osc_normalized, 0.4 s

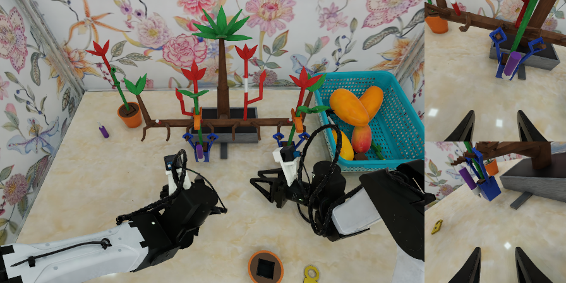R 355 -79 54, 47 85 -24, 75 -53 -40, 35. L 315 100 114, 88 2 -47, 12 -98 17, 49. Camera -2 -1 710, 59 7 -80, 4 -100 -5

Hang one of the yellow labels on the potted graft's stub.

[0.000, 0.000, 0.000, 0.000, 0.000, 0.000, 0.25, -0.210, 0.169, -0.052, -0.277, 0.423, 0.368, -0.08]
